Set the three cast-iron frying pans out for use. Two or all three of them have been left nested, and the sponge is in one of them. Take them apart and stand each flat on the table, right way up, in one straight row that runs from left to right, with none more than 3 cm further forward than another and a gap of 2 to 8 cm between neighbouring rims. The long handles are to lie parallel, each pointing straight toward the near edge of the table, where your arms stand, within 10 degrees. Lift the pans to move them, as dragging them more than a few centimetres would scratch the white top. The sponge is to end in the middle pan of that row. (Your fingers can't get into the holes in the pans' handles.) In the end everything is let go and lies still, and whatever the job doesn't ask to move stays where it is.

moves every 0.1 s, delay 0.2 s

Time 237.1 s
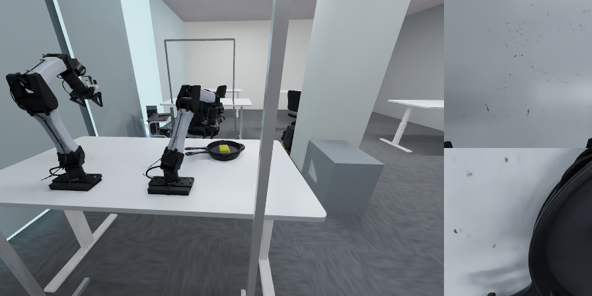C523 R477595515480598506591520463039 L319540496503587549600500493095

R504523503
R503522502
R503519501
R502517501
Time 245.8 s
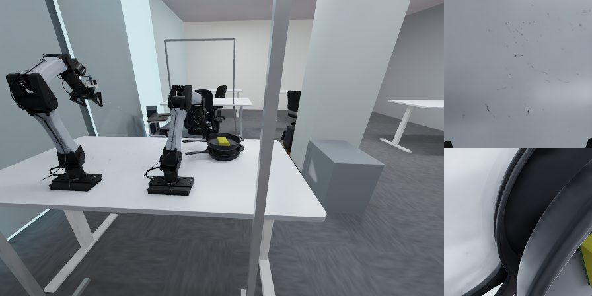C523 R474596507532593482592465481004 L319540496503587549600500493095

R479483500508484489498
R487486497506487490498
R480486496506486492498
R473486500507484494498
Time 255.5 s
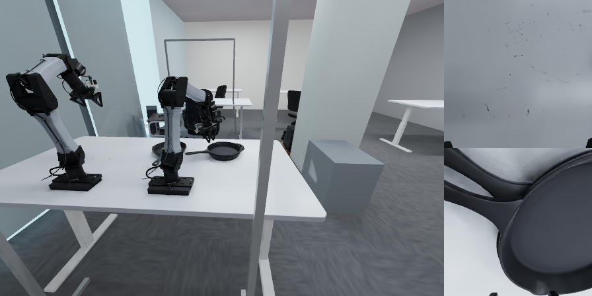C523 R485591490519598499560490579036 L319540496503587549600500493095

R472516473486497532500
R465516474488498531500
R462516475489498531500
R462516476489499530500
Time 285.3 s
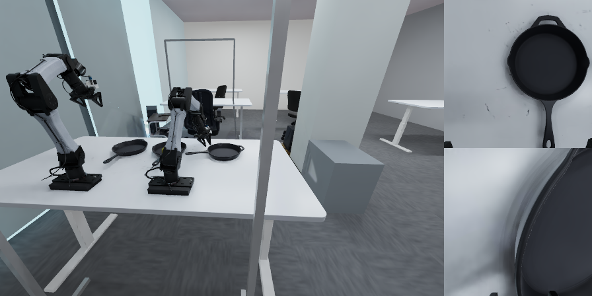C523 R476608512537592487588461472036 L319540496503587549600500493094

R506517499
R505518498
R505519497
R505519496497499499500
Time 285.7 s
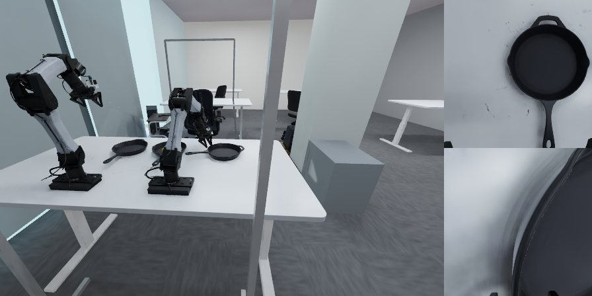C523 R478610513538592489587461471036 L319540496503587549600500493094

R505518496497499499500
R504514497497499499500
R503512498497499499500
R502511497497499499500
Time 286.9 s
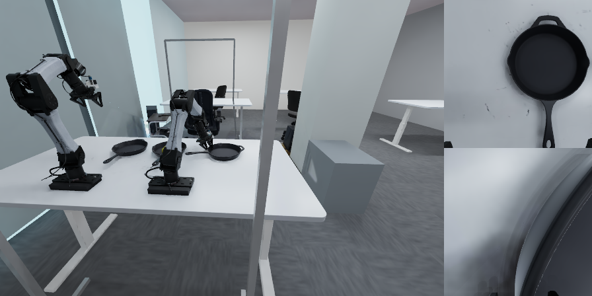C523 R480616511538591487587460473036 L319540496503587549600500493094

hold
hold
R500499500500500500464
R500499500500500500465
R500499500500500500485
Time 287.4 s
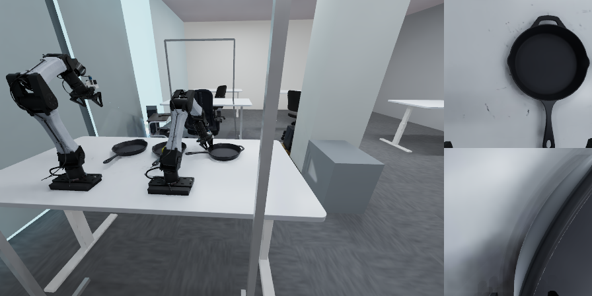C523 R480616512539591487587459473026 L319540496503587549600500493094

R501498500
R501498500
R501498500
R504495499
R507491498
R511482497
R516474495500500500497
R520465494
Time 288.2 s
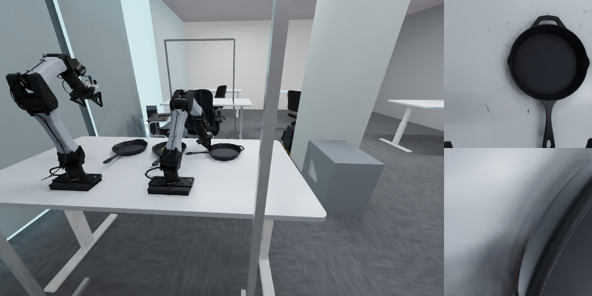C523 R479616512538592488588460473005 L319540496503587549600500493094

R524456492500500499497
R521450493
R516446495501500496497
R512449496501499494497
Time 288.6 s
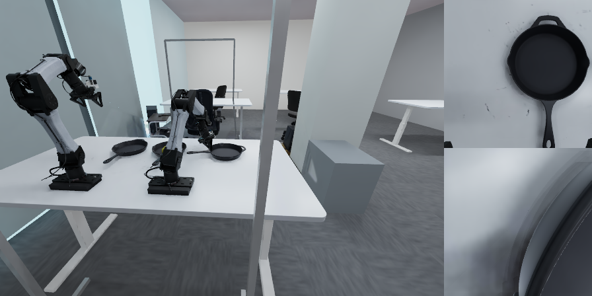C523 R481615511534593487589464473004 L319540496503587549600500493094

R510453497502499493497
R512455498502499491497
R512456499503499491497
R512456499503499491497
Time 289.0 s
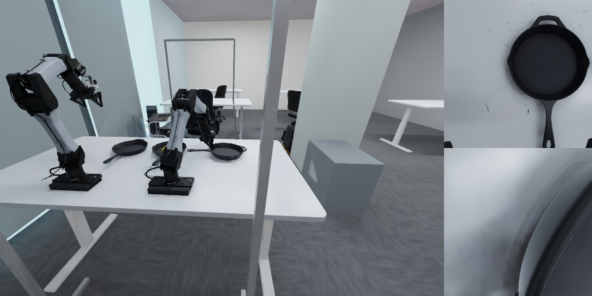C523 R483613510529595485591468473004 L319540496503587549600500493094

R512456499503500491497
R512457499503500491497
R513460500504500490497
R514465501505500489497
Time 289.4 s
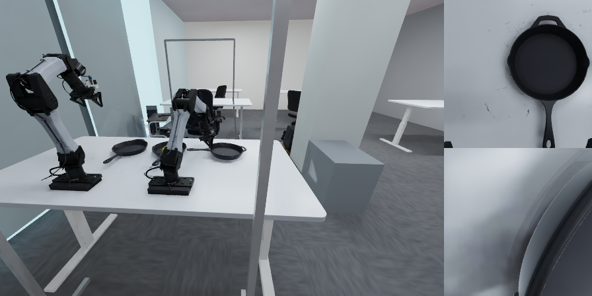C523 R482612510527595484592469474004 L319540496503587549600500493094

R514472502504500489497
R514483502502500490497
R514493501500500491497
R512500500499500492497
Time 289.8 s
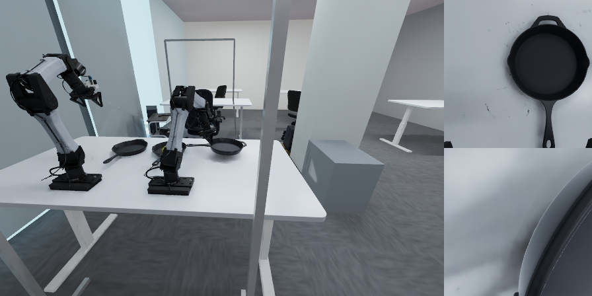C523 R482603510529595488591469473004 L319540496503587549600500493094

R509501501499500494497
R508502501499500495497
R509501500499500495497
R508501500499500495497
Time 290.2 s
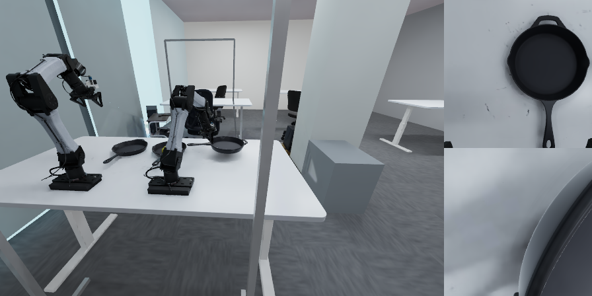C523 R483602510531594488590466473004 L319540496503587549600500493094

R508501500499500495497
R508501499498500495497
R507501498498500495497
R507501497498500495497
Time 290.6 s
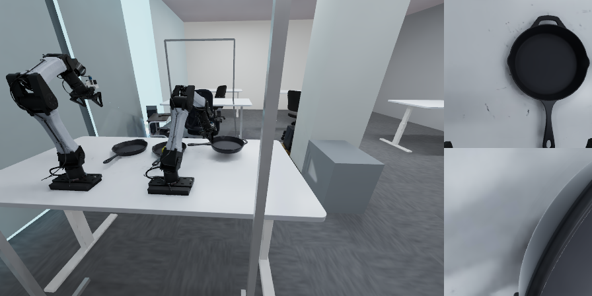C523 R484602511532594490590466472004 L319540496503587549600500493094

R507501497498500495497
R507501496497500495497
R507501496497500495497
R507501495497500495497
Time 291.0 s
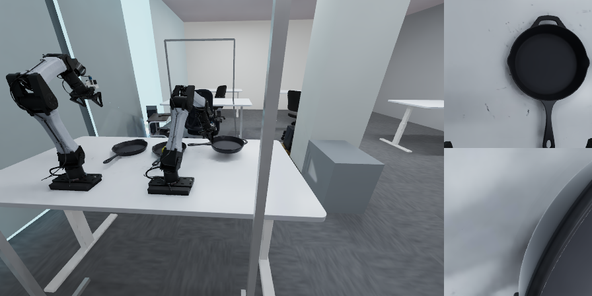C523 R484602511532594490590466472004 L319540496503587549600500493094

R507501495497500495497
R506500494497497495497
R504499494497494494497
R502497493498487492497
R500491493500481491497
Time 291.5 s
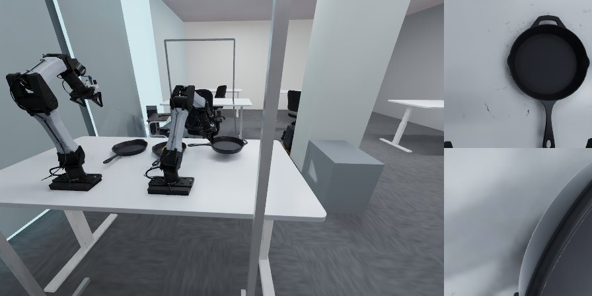C523 R484602511532594490590466472004 L319540496503587549600500493094

R498483496503475489497
R497473501506472488497
R497468506509471488497
R498469508510470489497
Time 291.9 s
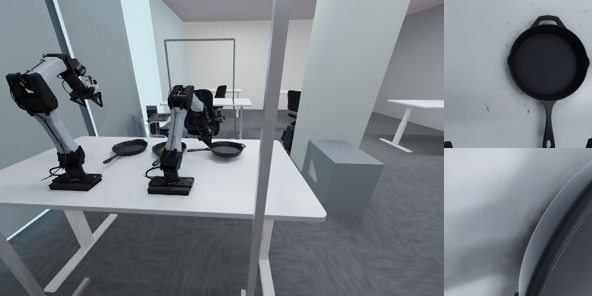C523 R480608504533594488593465490004 L319540496503587549600500493094

R498473509510471490497
R498476509510471491497
R496478512511471492497
R495478515513470494497
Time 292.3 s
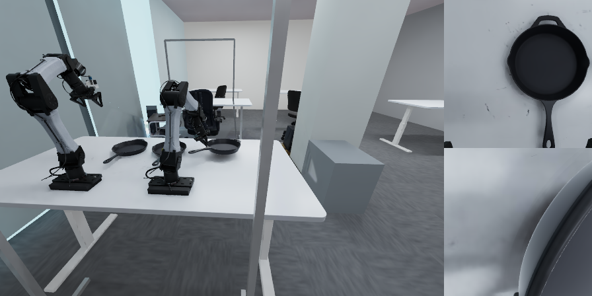C523 R476605498537593499592464517004 L319540496503587549600500493094

R492477519514470495497
R489476523516470497497
R487477526518470499497
R485479529519470501497
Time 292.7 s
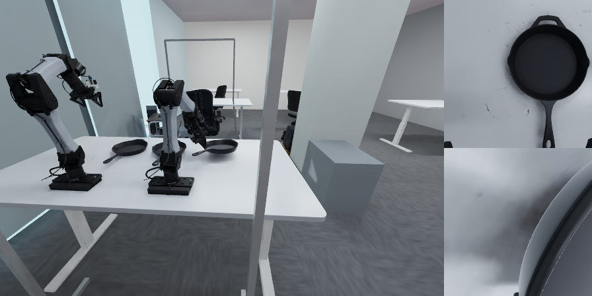C523 R474604490538593504583464543004 L319540496503587549600500493094

R487480534520476502497
R488480538520478502497
R490479542522481503497
R490478542523481503497
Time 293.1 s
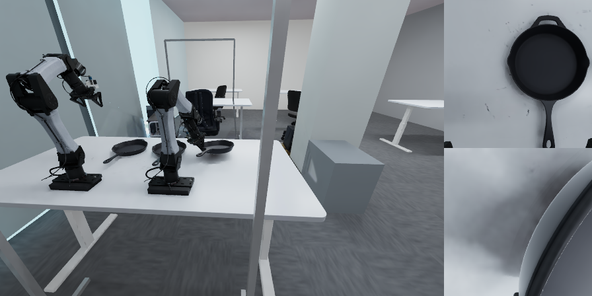C523 R471604484535593508572468561004 L319540496503587549600500493094

R491478544524484503497
R491478546525485504497
R491478546525486504497
R490478546525486505497
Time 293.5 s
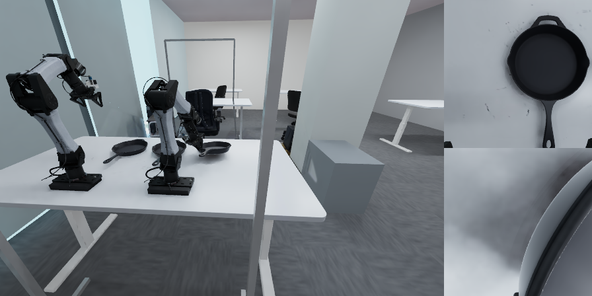C523 R468604481531594510561472574004 L319540496503587549600500493094

R492477548526488505497
R493477551526492505497
R495477552527494505497
R495477552527496505497
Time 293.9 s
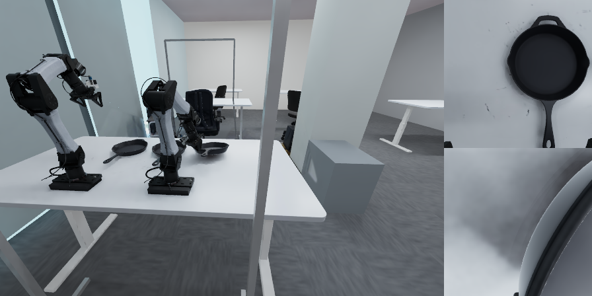C523 R467605479529595511554474580004 L319540496503587549600500493094

R495477552527497505497
R495477553527497505497
R496477552527497505497
R497479550525497504497
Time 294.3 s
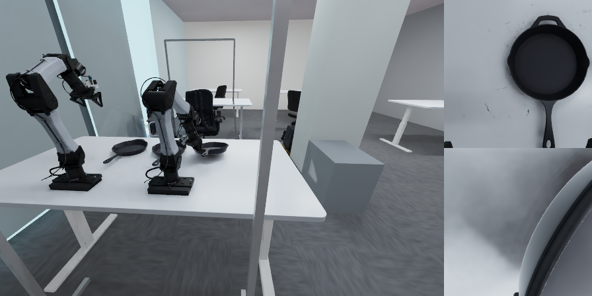C523 R466604479528595512552474581004 L319540496503587549600500493094

R498481547523498503497
R500484543520498501497
R501485538518498500497
R503485534516499499497
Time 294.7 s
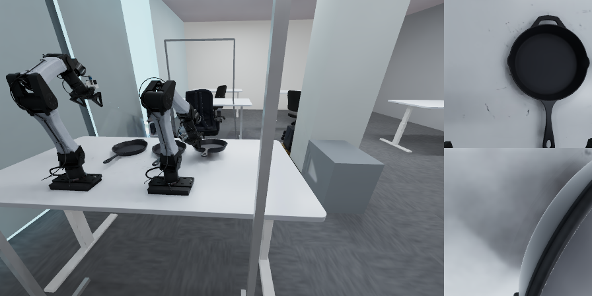C523 R465603483524595520553470579004 L319540496503587549600500493094

R504486530514499498497
R505487527512500498497
R505488523511500498497
R504490520509500498497
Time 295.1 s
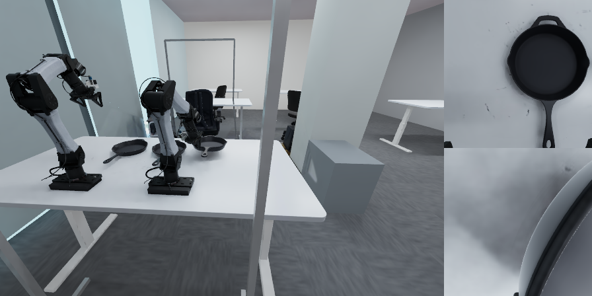C523 R464602486522594525553467578004 L319540496503587549600500493094

R503492516507500498497
R502495511505500499497
R502497507503500499497
R502499505
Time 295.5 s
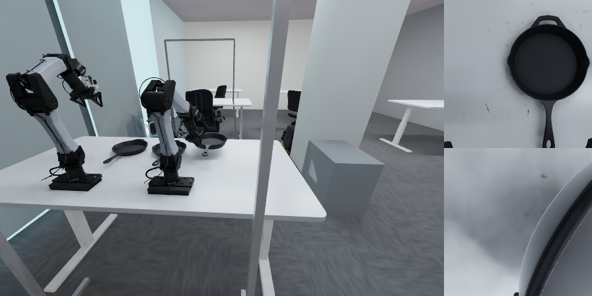C523 R465600490523592531553461576004 L319540496503587549600500493094

R501499505
R501499505
R502499505
R502499505
R502499504
R501499505
R501499505
R501499505
R502499505
R502503505
R502507505
R501518505
R501526504
R500527502
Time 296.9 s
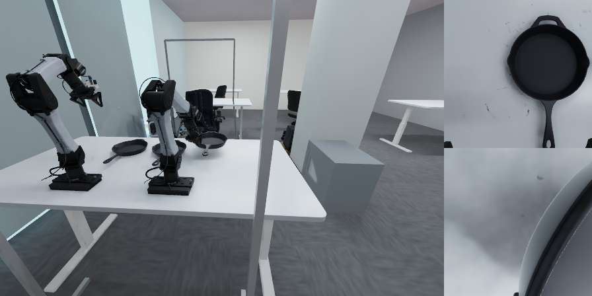C523 R465600491523592532553460575004 L319540496503587549600500493094

R500530498
R499528496
R500526497
R499523498
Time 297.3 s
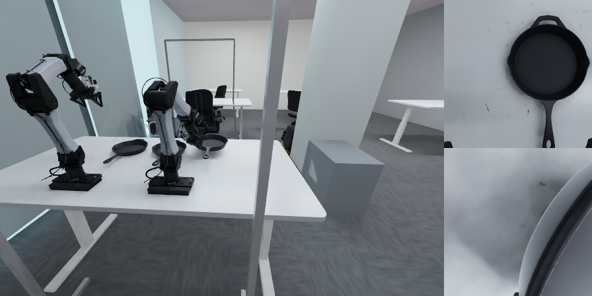C523 R466604493524591533552459575004 L319540496503587549600500493094

R500519498
R500518498
R500518497
R499519496
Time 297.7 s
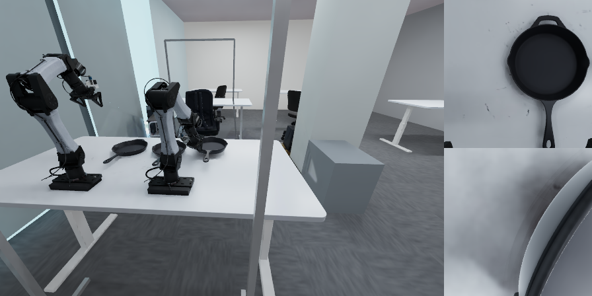C523 R466610493524591533553460575004 L319540496503587549600500493094

R498520495
R498517494
R499515493
R499512493
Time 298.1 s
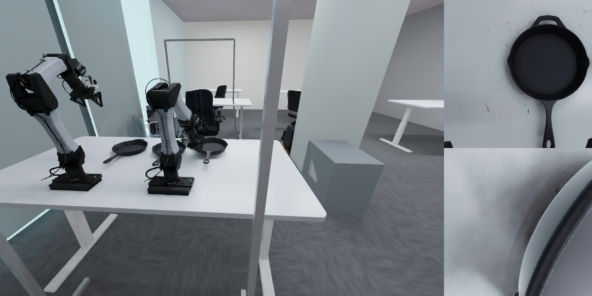C523 R466612493524591534552459574004 L319540496503587549600500493094

R499511494
R498511494
R498511493
R498510493
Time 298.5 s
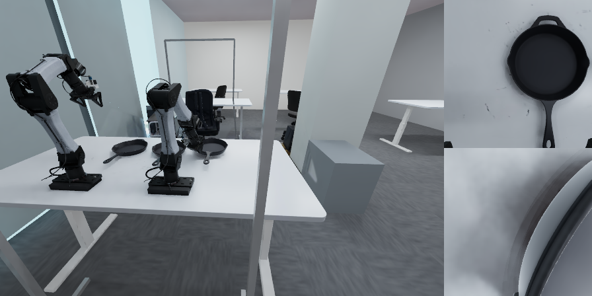C523 R466613493524591534552458574004 L319540496503587549600500493094

R500506496
R501501502
R502497507503500499497
R501497507504500499497
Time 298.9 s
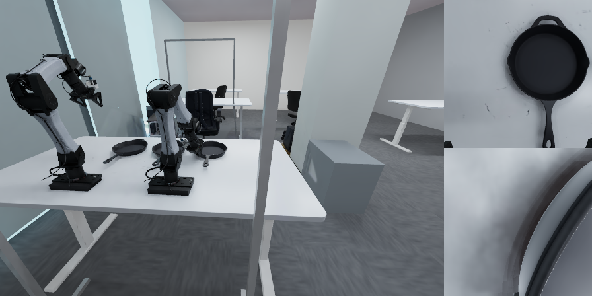C523 R465616490523592531553461576004 L319540496503587549600500493094

R502496507504500499497
R502497507504500499497
R502497507503500499497
R501497507503500499497
R501497506503500499497
R502497506503500499497
R500503501501500501497
R497508496498500502497
R494512490496499503497
R491515485493499505497
R489518481492499506533
R487520478490499507533
R485518474489499508522
R479521463484498510500
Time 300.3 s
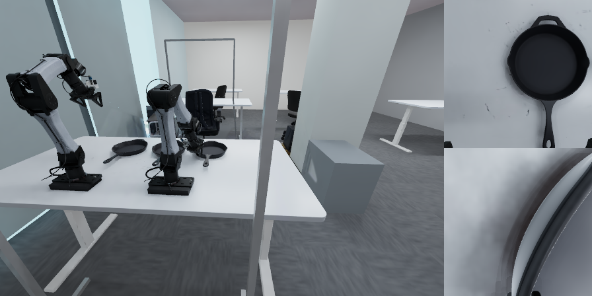C523 R466615492526590535552457574025 L319540496503587549600500493094

R478516460483498511500
R477512458483498511500
R474503455483498511500
R472496452482498511500
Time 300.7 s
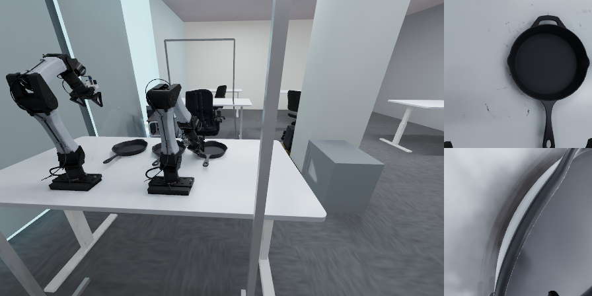C523 R467613493527589537551454572036 L319540496503587549600500493094

R472484454481498511500
R473477456480499511500
R458487452476498517514
R457521440468497519514
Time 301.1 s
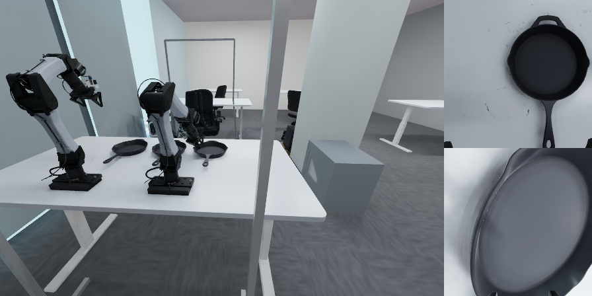C523 R467597496530583547549444567037 L319540496503587549600500493094

R461546435464497519508
R470558433463498517500
R472557437464498516500
R473555440466497516500
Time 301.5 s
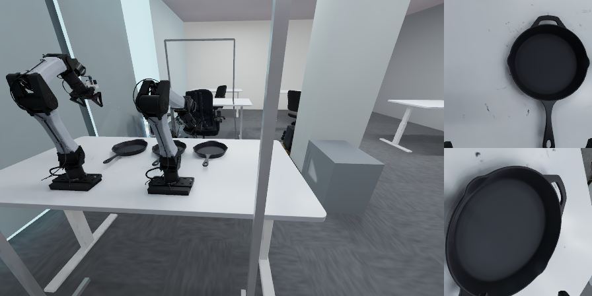C523 R463584498529580552550441563050 L319540496503587549600500493094

R473553442467497515500
R474550444469497514500
R464527453474497516500
R456508465480497518519
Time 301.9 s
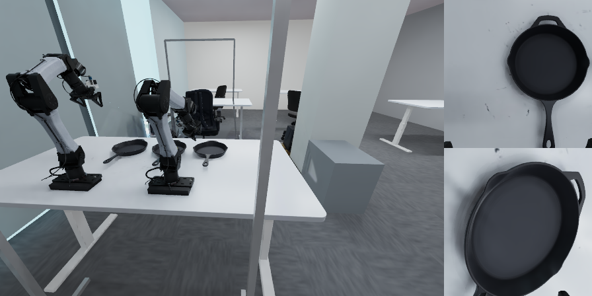C523 R462587496526584548552446566050 L319540496503587549600500493094

R452493477487498518519
R454487483491500516510
R458490482490501515519
R463492480490501513519
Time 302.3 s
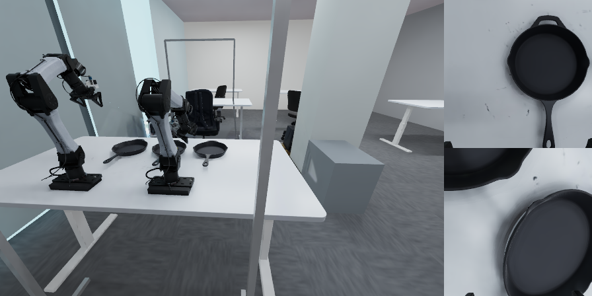C523 R450589494512590543555458572068 L319540496503587549600500493094

R470494480490502512510
R476497479489502510500
R481500478488501508500
R487502476487501505500
